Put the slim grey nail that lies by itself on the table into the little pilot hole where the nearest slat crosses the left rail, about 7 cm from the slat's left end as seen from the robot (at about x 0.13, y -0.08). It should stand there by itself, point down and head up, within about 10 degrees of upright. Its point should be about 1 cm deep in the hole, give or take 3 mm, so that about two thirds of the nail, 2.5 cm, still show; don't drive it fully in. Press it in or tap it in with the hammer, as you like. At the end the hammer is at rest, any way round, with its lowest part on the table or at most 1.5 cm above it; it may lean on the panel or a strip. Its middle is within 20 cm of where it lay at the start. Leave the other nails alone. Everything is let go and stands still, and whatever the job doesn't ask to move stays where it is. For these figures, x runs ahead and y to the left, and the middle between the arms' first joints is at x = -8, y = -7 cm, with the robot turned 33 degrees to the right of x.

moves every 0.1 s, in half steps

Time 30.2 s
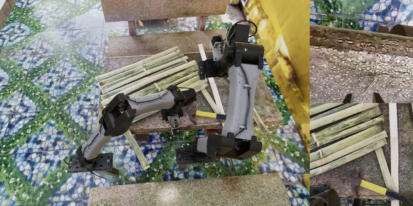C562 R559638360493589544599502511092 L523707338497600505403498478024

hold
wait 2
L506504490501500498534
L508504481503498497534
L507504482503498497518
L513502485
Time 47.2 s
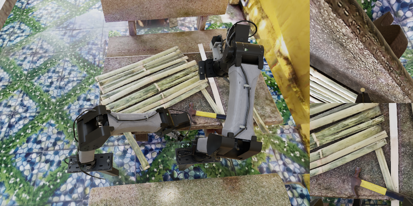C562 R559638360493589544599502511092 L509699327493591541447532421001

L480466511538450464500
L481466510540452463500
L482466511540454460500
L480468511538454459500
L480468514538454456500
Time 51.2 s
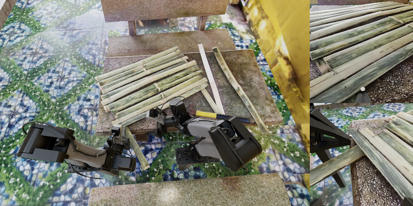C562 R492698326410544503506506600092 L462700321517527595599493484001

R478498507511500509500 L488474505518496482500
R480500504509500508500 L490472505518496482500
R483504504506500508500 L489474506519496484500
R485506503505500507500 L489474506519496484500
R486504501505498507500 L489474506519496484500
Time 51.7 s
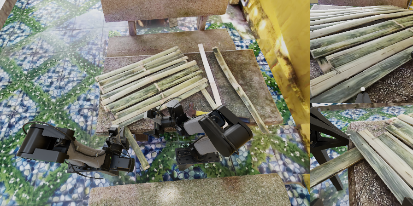C562 R489700326409542503505503600092 L461700321518525595598487485001

R489498501506498505500 L490474505517496486500
R493494499505500504500 L493474505516498490500
R496494499 L493474505516498493500
R497494497 L493474505517498496500
R497496497 L495474506518498494500
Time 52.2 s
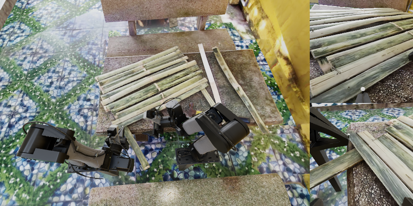C562 R488700327409541503505502600092 L461700321518523596598484486001

R497496497 L496476505515498495500
R498496499 L496480505512498495500
L499484502508498497500
L500490500
hold
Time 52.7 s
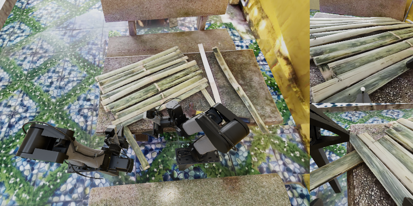C562 R487700326409540504505501600092 L460697321518516597597482485001

hold
hold
hold
L503502500
L503502500
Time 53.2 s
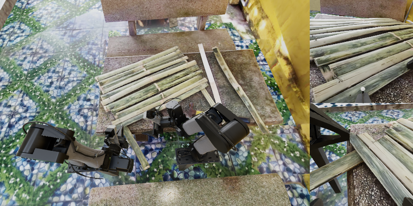C562 R487700326409540504505501600092 L460697321517516597597483486001

hold
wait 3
L499502507499496502500
L495502512499490502500
L494502519499484502500
L492504522499482502500
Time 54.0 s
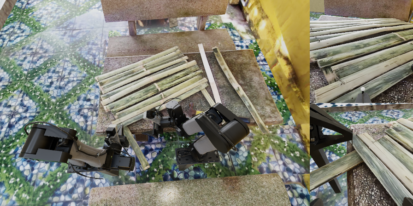C562 R487700326409540504505501600092 L460697323512516598598486490001

L490504521499484502500
L490506518499486502500
L497506516499486502500
L500506513498490499500
L499508510499492502500
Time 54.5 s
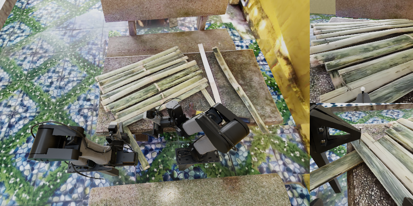C562 R487700326409540504505501600092 L458698326503516599599490499001

L495510509497492503500
L496510507499494502500
L500506506
L497504503
L497504503
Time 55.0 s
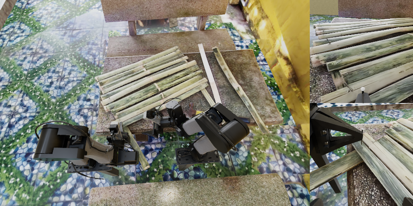C562 R487700326409540504505501600092 L458698327500516599600493501001

L497504503
L497504503
L496504502
L496504502
L496504499
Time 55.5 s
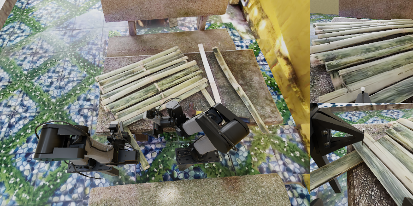C562 R487700326409540504505501600092 L459698327500516599599490502001

L494504500
L493504499
L496504499
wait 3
L496504499499500504500
L494506500499500507500
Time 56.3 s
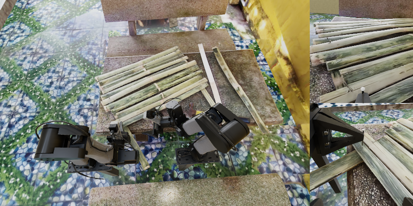C562 R487700326409540504505501600092 L458699327500517599600491502001

L494510500499500510500
L494510500498500511500
L497510500499500510500
L499506502499500507500
L500508500501500508500
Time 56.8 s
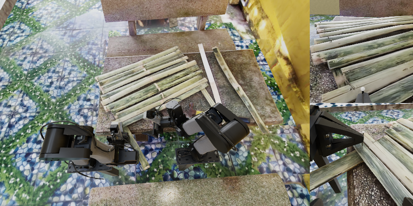C562 R487700326409540504505501600092 L458700327499517599600494502001

L500508500499500510500
L500512500498500514500
L502512501498500514500
L502512501497500513500
L500510500497500510500
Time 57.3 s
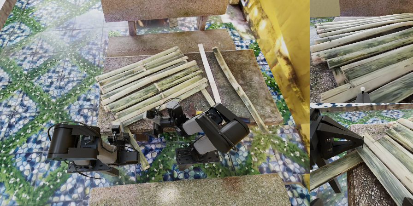C562 R487700326409540504505501600092 L458702327498516599600499502001

L500506500496498507500
L498504499498498506500
L497504500496498507500
L497504500498500506500
L497504500498500506500
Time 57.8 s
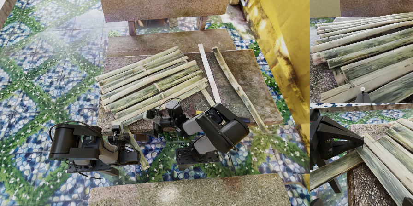C562 R487700326409540504505501600092 L458702327498516599600500502001

L497504500
L497504500
L497504500
L498504499
L498504499
L497504500
L497504500
L497504500
L497504500497500500514
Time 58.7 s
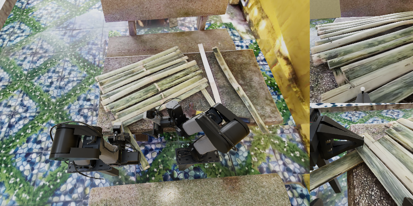C562 R487700326409540504505502600092 L458702327497516599600502502002

L497504500497500500514
L497504500498500499511
L504492501504500495500
L507488501508500494500
L510488501508500494500
